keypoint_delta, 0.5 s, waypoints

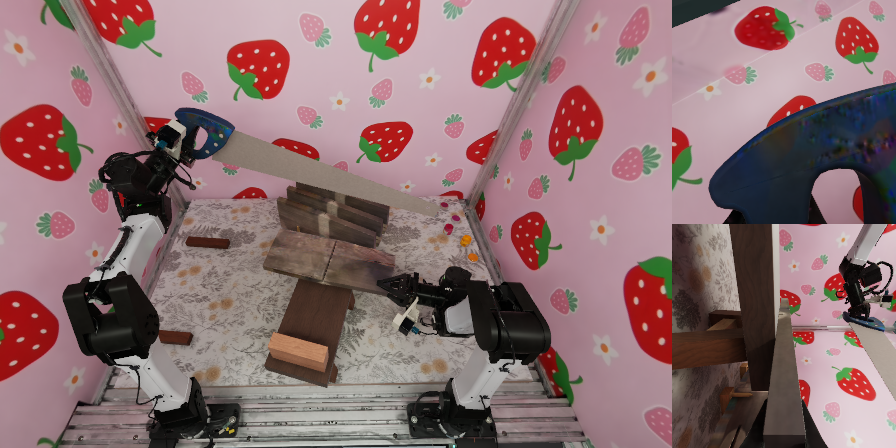R 122 721 409, -98 0 22, 0 -100 0, 19. L -337 373 637, 46 -40 79, 78 61 -15, 27. Camera 871, 0 75 66, 100 0 0

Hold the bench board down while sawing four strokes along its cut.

R494475474499477499499515496 L513486483475472500516508493
